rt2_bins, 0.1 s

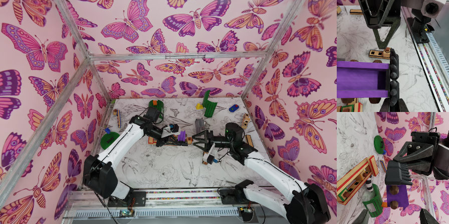R 222 -62 236, 18 96 -20, 12 18 98, 58. L 218 40 227, -20 -81 -56, -98 18 9, 10. Camera -105 73 888, 62 0 -78, -2 -100 -1

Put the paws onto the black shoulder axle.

0 128 135 127 129 128 128 97 128 128 128 128 128 128 255
